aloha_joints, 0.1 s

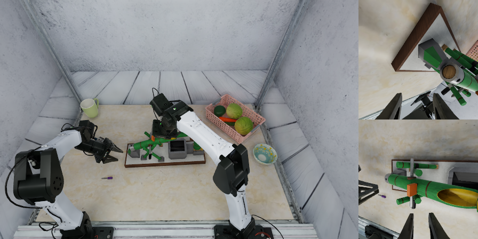R joints 41 115 117 -67 -5 40, 354 20 212, 26 34 -90, 8 -94 -33, 20. L joints 6 100 66 -53 41 -35, 322 226 97, 10 -66 -75, 61 -55 57, 43. Camera -127 -64 881, 65 0 -76, -1 -100 0
[0.107, 1.750, 1.155, -0.933, 0.721, -0.613, 0.47, 0.719, 2.011, 2.048, -1.165, -0.093, 0.693, 0.21]

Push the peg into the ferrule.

[0.074, 1.726, 1.179, -0.987, 0.610, -0.373, 0.46, 0.719, 2.011, 2.048, -1.165, -0.093, 0.693, 0.22]
